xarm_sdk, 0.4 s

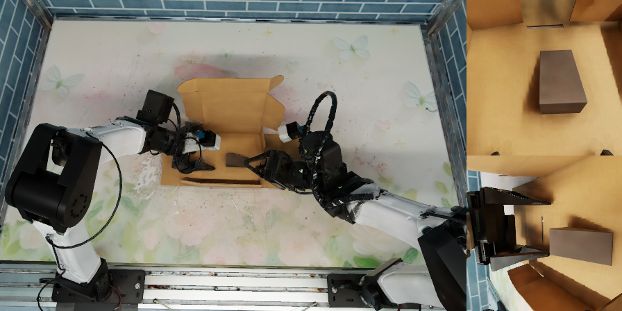R 265 -39 78, 30 81 -50, -2 -52 -85, 45. L 313 68 15, -3 -79 -61, -100 4 -1, 62. Camera 0 9 839, 36 0 -93, 2 -100 0
right.set_servo_cartesian([265.3, -38.9, 77.7, -120.5, -8.1, -15.7])
right.set_gripper_position(415)
left.set_servo_cartesian([313.4, 67.6, 15.5, -179.1, -52.7, -93.2])
left.set_gripper_position(574)

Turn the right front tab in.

right.set_servo_cartesian([277.8, -68.0, 82.3, -123.2, -12.2, -19.2])
right.set_gripper_position(311)
left.set_servo_cartesian([309.4, 73.2, 3.1, -180.8, -49.3, -91.4])
left.set_gripper_position(570)
